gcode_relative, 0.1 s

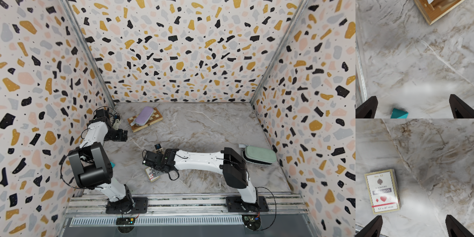R 168 127 87, 33 14 -93, 38 -93 -1, 82. L 335 403 114, 31 -2 -95, -3 -100 1, 94. Camera -145 62 870, 64 -2 -77, -1 -100 1

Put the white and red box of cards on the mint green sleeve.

T1 G91 G1 X-1.1 Y10.4 Z-0.6 A0.1 B0.0 C1.2 S80.6
T2 G91 G1 X-2.7 Y1.4 Z-0.4 A0.1 B0.0 C0.3 S94.0
